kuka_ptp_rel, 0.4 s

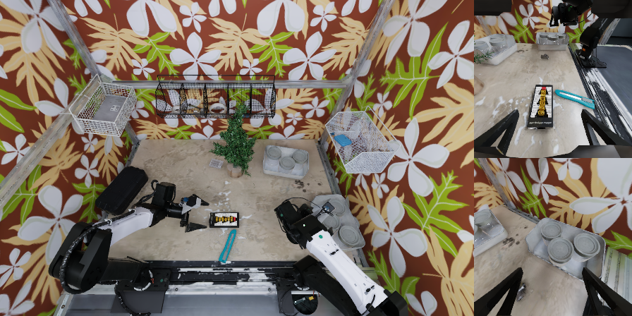R joints 27 48 36 -67 59 79, 178 -373 168, 48 -72 -50, -84 -54 -1, 89. L joints -18 79 31 -3 63 46, 215 76 125, -1 -93 -36, -100 1 1, 91. Camera -119 -57 906, 63 0 -78, -1 -100 0

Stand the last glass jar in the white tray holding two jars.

R: PTP_REL {A1 0.05, A2 -0.44, A3 -0.27, A4 0.26, A5 -0.02, A6 -0.23}
R: GRIP(89.2)
L: GRIP(90.3)
